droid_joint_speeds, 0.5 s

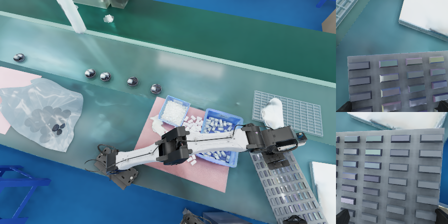R joints -60 71 43 -29 -25 -13, 214 -456 115, 62 -21 -75, -55 -80 -23, 95. L joints -48 148 142 -40 9 -8, 419 -284 122, 35 -62 -70, -74 -64 19, 95. Camera 63 -7 798, 33 24 -91, 59 -81 0

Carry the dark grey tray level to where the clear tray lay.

[0.21, -0.21, -0.39, 0.31, 0.26, 0.38, 0.00, 0.07, 0.11, -0.02, 0.07, 0.15, 0.20, 0.00]
